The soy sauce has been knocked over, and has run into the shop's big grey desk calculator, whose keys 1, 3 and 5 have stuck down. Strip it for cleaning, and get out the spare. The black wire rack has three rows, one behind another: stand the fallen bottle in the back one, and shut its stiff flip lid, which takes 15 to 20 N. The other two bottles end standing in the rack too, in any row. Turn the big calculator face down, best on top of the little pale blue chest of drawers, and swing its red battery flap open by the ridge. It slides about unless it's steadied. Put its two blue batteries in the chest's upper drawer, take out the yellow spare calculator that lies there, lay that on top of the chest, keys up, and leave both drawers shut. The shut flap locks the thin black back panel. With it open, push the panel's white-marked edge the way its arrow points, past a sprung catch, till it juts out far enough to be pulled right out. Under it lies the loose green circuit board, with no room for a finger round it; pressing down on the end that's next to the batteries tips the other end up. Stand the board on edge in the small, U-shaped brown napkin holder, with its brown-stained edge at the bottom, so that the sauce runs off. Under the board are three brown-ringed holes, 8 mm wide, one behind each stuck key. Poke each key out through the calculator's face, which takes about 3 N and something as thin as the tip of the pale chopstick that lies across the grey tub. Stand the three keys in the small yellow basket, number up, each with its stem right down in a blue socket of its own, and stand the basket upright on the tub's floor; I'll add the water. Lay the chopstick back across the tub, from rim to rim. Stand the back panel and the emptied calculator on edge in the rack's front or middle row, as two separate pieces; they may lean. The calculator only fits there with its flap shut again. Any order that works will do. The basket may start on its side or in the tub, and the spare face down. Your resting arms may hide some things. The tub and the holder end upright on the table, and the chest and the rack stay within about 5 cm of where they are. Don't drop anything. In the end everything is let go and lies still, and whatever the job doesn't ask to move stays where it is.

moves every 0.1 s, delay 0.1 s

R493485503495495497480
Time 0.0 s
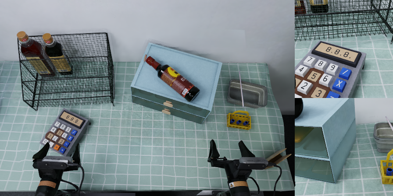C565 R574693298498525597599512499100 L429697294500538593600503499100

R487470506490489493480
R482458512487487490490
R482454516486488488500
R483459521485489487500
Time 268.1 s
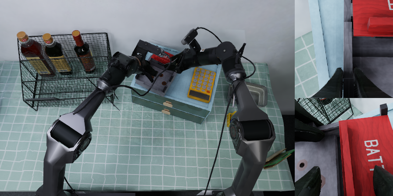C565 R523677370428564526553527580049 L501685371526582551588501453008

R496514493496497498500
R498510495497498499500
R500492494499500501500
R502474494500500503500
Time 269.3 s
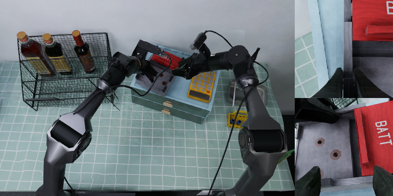C565 R530672361429566525552525582049 L501685371526582551588501453008

R514477500509503501500
R513478501509503502500
R512479502508503502500
R512479502508503502500
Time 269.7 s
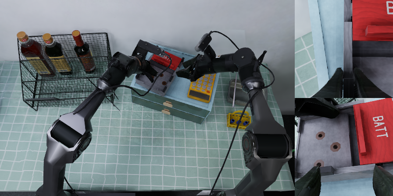C565 R533671359429565527552522583049 L501685371526582551588501453008

R512479502508503502500
R510480503508503502500
R507481505507503502500
R506482506506503502500
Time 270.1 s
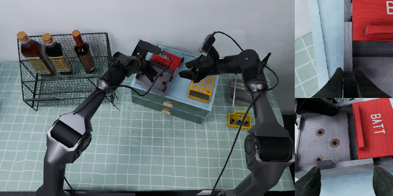C565 R535670358429565528552520583049 L501685371526582551588501453008

R505482506506503502500
R505482506506503502500
R505482506506503502500
R504484505505502501500
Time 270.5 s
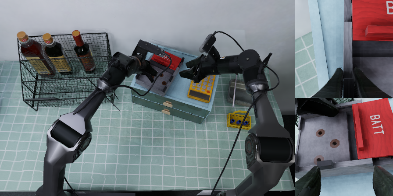C565 R536669358429564529552520583049 L501685371526582551588501453008

R503488504504502501500
R501493503503501500500
R501497502
R500499502
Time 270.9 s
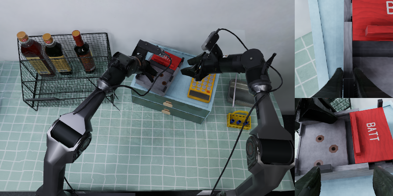C565 R536666359429562532553518583049 L501685371526582551588501453008

hold
hold
hold
hold
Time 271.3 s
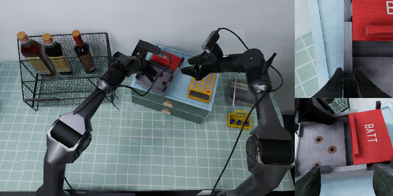C565 R536666359429562533553517583049 L501685371526582551588501453008

hold
R512509495501499494480 L500495500
R525517490502499488480 L500491500
R530520488502499486490 L500489500
R535524485502498484500 L500486500
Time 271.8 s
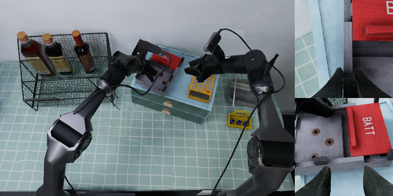C565 R540667358432565534554512584030 L501684371526582550588501453008

R536525483501497483500 L500485500
R534524482501497484500 L500486499
R535524480500497483500 L500486499
R536524478500496483500 L500486499
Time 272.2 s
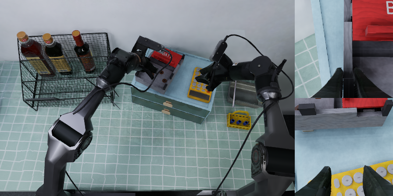C565 R551673353443575534552500585030 L501680372526582551588501453008

R535523478500496483500 L500487499
R536524479499495483500 L498476499503501501493
R536525479497495483500 L496466499505503502493
R536524480497495484500 L495461498506504503493
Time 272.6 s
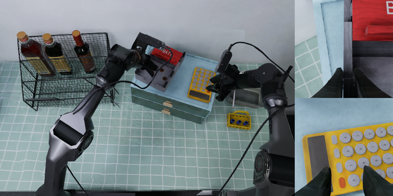C565 R561679347456583533547491588030 L501675372526582551588502453008

R537526482495495485500 L492468498507507506493
R538528485494494485500 L490478498507509509493
R537529488494494485500 L489487498506510511493
R537532489492493485500 L488487498507510512493
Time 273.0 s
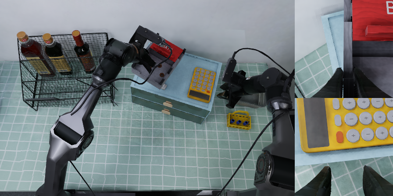C565 R573685343468590529540485590030 L499667372524580555584511446008

R538535491490493486500 L488484498508510512493
R539535493489494487500 L488483497508510511493
R541533493489494487500 L487485496507510512493
R541530492489493487500 L487487496506510512493
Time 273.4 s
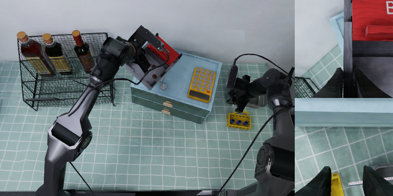C565 R586696341482597519531487594030 L495663372520579558573527438008

R540528491489492487500 L487489497506510512493
R540528489489492488500 L487489496506510513493
R541528487488492488500 L487489495506511513493
R540526487488492489500 L487489496505510513493
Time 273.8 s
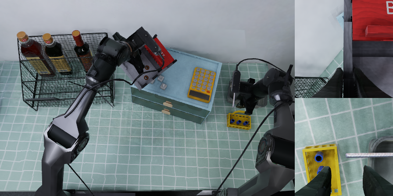C565 R596703340492599511523491597030 L492662372517578560563539432008

R527518489491495492500 L486487495506512514493
R515510492494497496500 L484487495507513517493
R506505494496498498500 L482487494507514519493
R503504495496499499500 L481486494507515520493
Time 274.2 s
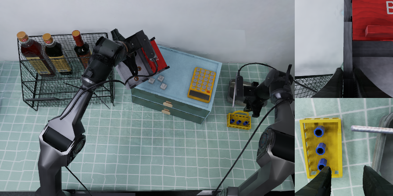C565 R604708339500600504517496598030 L487659371513576563545552428008

R502505494496500500500 L481486494506515520493
R502505494496500500500 L481487494506515520493
R502504494497500500500 L481488493505515520493
R501502496 L481488492505514520493
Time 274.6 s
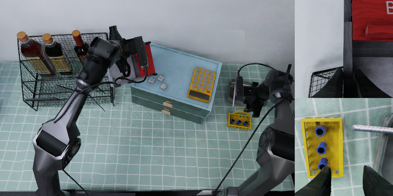C565 R604708338500600503517497599030 L482655370509574566520564426008

R501501497 L481489492505514520493
R500501498 L481489492504514521493
L481489492504515521493
L482488492504515521493
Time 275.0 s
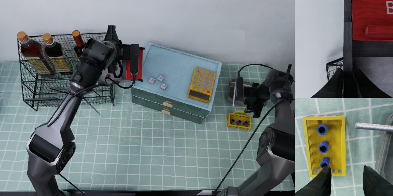C565 R605708338500600502517498599030 L476652368504573569493569428008

L481489491503515521493
L481489491504514521493
L481491491503514522493
L481491491503514522493
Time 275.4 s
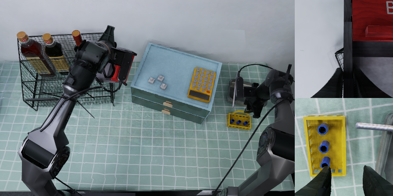C565 R605708338500600502517498599030 L471650365500571571466567433008

L482492492503515522493
L483493492503515522493
L483496493504515522493
L484498493504514522493
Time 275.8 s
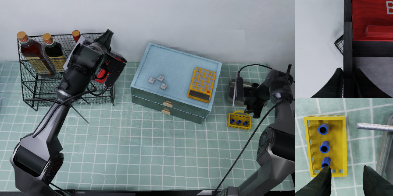C565 R605709337500600501517499599030 L465648363496569572442557442008

L484502494504514523493
L485505494504514523493
L486510494505514523493
L487513494505514523493
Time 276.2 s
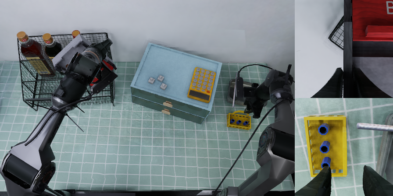C565 R605709337500600501517499599030 L459651360491565576421541455008

L490518494505514523493
L492521493505515523493
L495523491505516521493
L500521489504516519493
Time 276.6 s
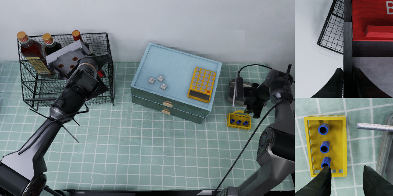C565 R605709337500600501517499599030 L455658358488560579409525466008

L503516490503514515493
L504512491502512512493
L504509492502510510493
L504507493501509509493
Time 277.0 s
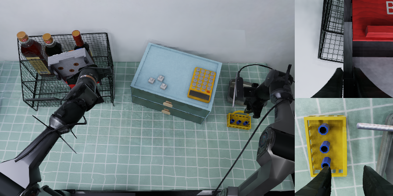C565 R605709337500600501517499599030 L454665355490557581403512480008

L504506493501508508493
L503505494501507507493
L503505494501507507493
L503505494501507507493
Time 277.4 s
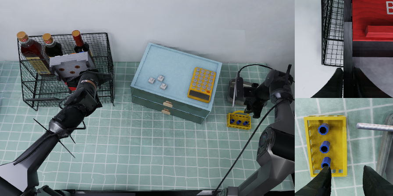C565 R605709337500600501517499599030 L454668353492557582401508485008

L503504494501507506493
L503502495501505505493
L503500497501504504493
L502498498501503504493
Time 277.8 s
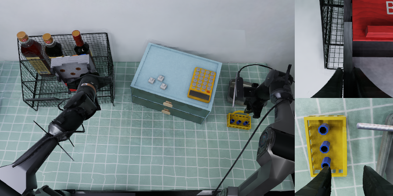C565 R605709337500600501517499599030 L455670352493556582401504489008

L502498498501503503493
L502498498500503503493
L502498498500502503493
L502499498500502503493
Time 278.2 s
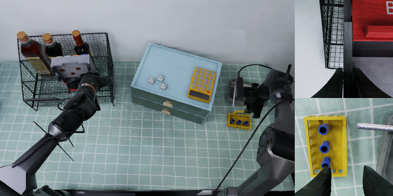C565 R605709337500600501517499599030 L455669352494556583401503490008

L501499498
hold
hold
hold
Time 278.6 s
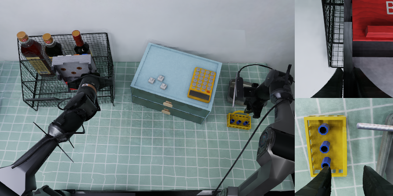C565 R605709337500600501517499599030 L456669352494556583400502492008

hold
hold
hold
hold
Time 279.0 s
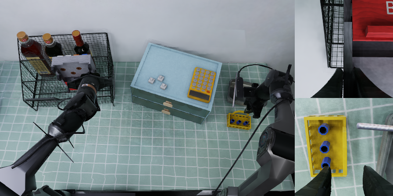C565 R605709337500600501517499599030 L455669352494556583400502491008

hold
R500509500
R501516499
R501520499
R502516501
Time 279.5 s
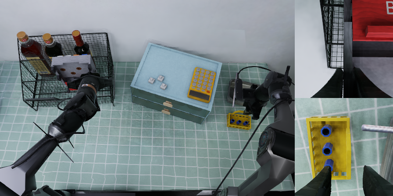C565 R604711336499600500517500599030 L455669352494556583400502491008

R501514502
R501511502
R501511502
R501511502
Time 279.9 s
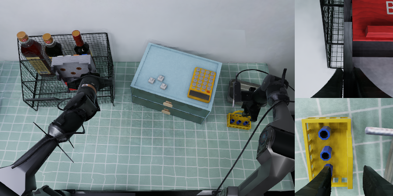C565 R605715336500600500517500599030 L455669352494556583400502491008

R501511501
R500511501
R500508501
R500505501
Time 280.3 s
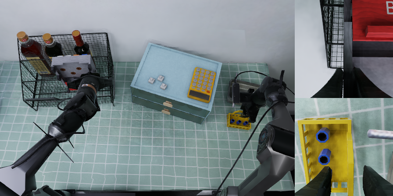C565 R605718336500600501517500599030 L455669352494556583400502491008

R500503502
R500502501
R500502501
R500502501
R500502501
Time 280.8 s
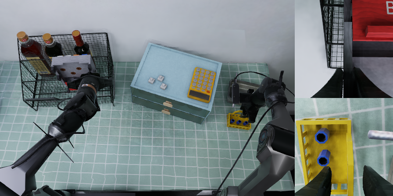C565 R605719336500600501517499599030 L455669352494556583400502491008

R500501501500499500470
R500500500499500500470
R500500500500500500485
hold
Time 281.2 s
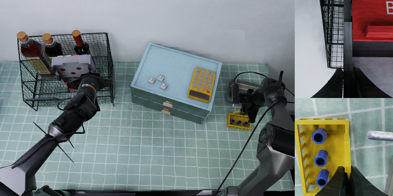C565 R605720337500600501517499599004 L455669352494556583400502491008

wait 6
R500485500 L501503501
R500470499 L502506502499501500493
R500458499501500499496 L503509503
R501450496506500497496 L503507503
R502449493510500496496 L503506503
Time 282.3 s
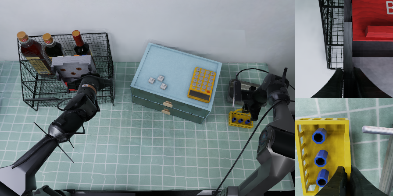C565 R605712337500600502516498599005 L455670352494556582400501492008

R503451492511500495496 L503504503
R505454492513501494496 L503512503
R506455493515501493496 L503519504
R506464495513501494496 L502519504
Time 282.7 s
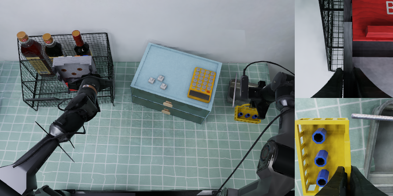C565 R605697335505599515517484597005 L455671352494556582400500492008

R511476512510502495496 L502518503
R516487527507503497496 L501516503
R519491536506503498496 L501516503
R520498540504504499496 L501517504
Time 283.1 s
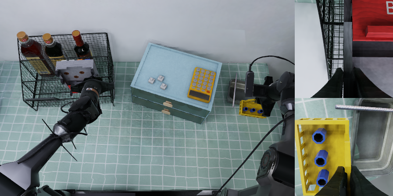C565 R608690339509597524517475595005 L456677352494556582400501492008

R519503540503504500496 L500517504
R518507539502504501496 L500516504
R516511537501504502496 L500517503
R516513536501504502496 L499518502
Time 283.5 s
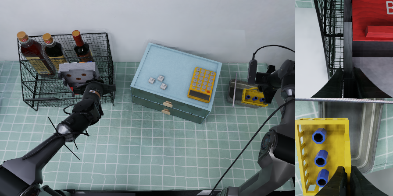C565 R614693353510596526520472594005 L456682353495556583400501493008

R515514534501504502496 L499519502
R509508522501503502496 L499514501
R504501510501503501496 L499517501
R500495503 L498521501
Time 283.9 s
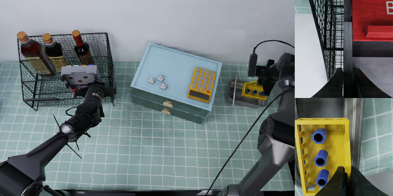C565 R619699362510596525523473594005 L457687353495556583400501494008

R500493502 L498518501
R500493502 L498518501
R500494501 L498517501
R499495500 L497517501
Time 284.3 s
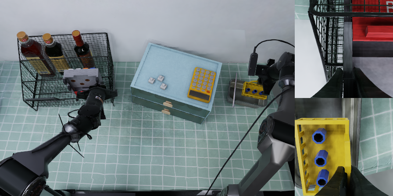C565 R619699363510596526524473593005 L457692353496556583400502494008

R499497500 L497513501
R499497500 L497510501
R500497501 L497510501
R500497501 L497511501
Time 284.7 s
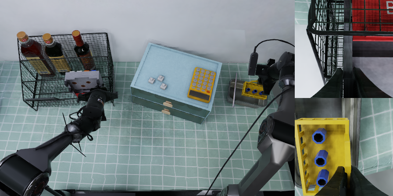C565 R619699363510596525525473593005 L457696353496556583400502494008

R499498500 L497512501
R499499500 L497511501
L496510501
L496507501
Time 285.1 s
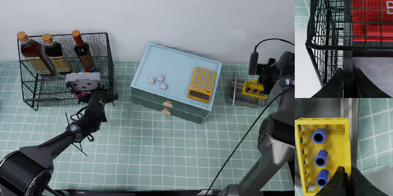C565 R619698363510596526525472593005 L457699353497557582400502494008

L496504501
L496504501
L496504501
L496504501
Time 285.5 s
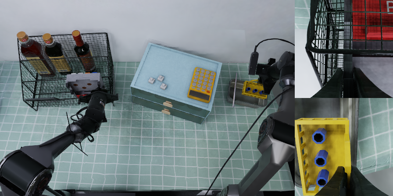C565 R619698363510596526525472593005 L457700353497556583400502495008

L496504501
L496504501
L497503501
R501511501498499501496 L499502500500499501514
R501520503495499501496 L500500500500500500513
R501531504494499502496 L500499500500499500509
R502537504492499503496
R502533504493499502496 L499488490
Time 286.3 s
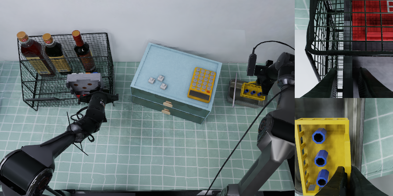C565 R619704363508597522525477594005 L457700353497556583400501495019

R501527504495499501496 L499477480
R501522503496499501496 L500469471
R501514503 L499478477
R501514503 L496478477499495496500
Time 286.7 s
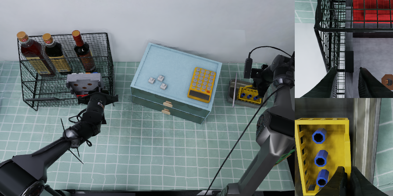C565 R619712364506598516526483595005 L458693348497555583400501495019

R501515503498499500496 L494474476499492493500
R501516503497499500496 L494470474500491492500
R501514503 L493468477500487488500
R501508503 L492465480501484485500
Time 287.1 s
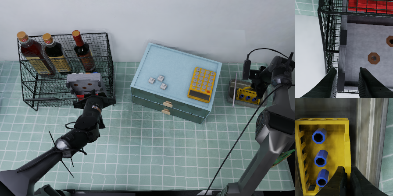C565 R619717364505599514526485596005 L456683341493555583401508486019

R501503502 L492467479500483481500
R501503501 L492470477498483480500
R501503501 L495475473496484479500
R501503501 L498478469494485478500
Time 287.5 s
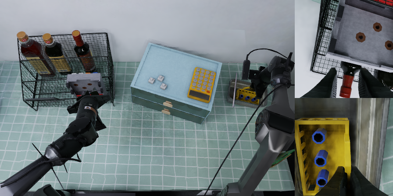C565 R619717365505599514526485596005 L454674335488556582407523471019

R501503501 L503482470493486477500
R501503501 L506485472492487476500
R501502500 L511488477493487476500
R501502500 L515490482494487476500
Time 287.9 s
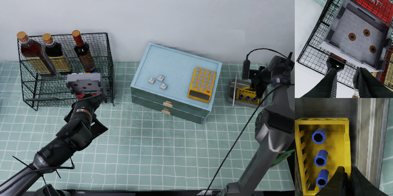C565 R619717365505599513526486596005 L454668327488564576420539455019

R501502500 L519492489495487476500
R501502500 L522493494496487476500
R501502500 L526496500496487476500
R501502500 L529500505496486476500
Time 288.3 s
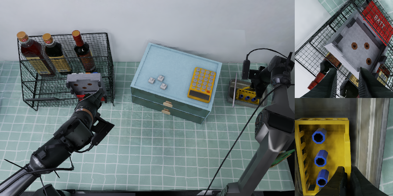C565 R619717365505599513526486596005 L459664325493568573439555443019

L531502508496486476500
L532503510496486476500
L534503511497486476500
L536502513497486476500
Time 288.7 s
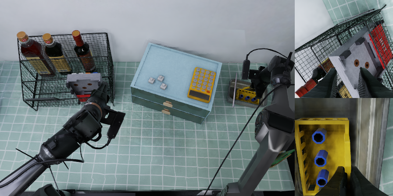C565 R619717365505599513525486596005 L466665328497572569463564432019

L536502513497486476500
L536502513497486475500
L536503512497486475500
L536503512496486476500
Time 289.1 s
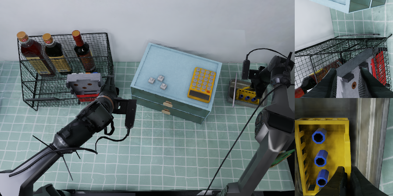C565 R619717365505599513525486596005 L475667333501574567489567427019

L536504511496486476500
L536504511495486476500
L536504511495486476500
L536504511495486476500
